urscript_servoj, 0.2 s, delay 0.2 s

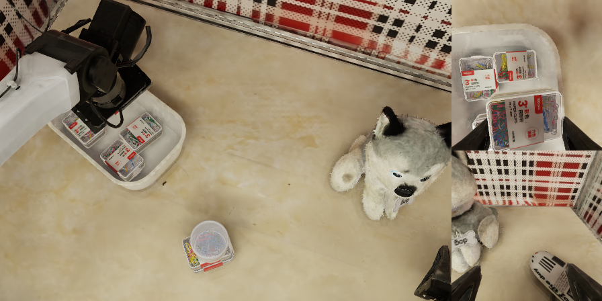R joints 2 91 16 63 3 -2, 381 -303 113, 98 -3 -21, -2 -100 4, 90. L joints -4 117 97 -52 -14 -65, 467 313 103, 32 22 -92, 86 -47 19, 71. Camera 150 -1 782, 39 14 -91, 33 -94 0
servoj([0.0328, 1.5890, 0.2769, 1.1010, 0.0584, -0.0269]) # right
rq_move(0) # right
servoj([-0.0724, 2.0450, 1.6914, -0.9021, -0.2498, -1.1425]) # left
rq_move(56) # left

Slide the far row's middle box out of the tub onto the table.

servoj([-0.0723, 2.0514, 1.6869, -0.8946, -0.2518, -1.1414]) # left
rq_move(91) # left
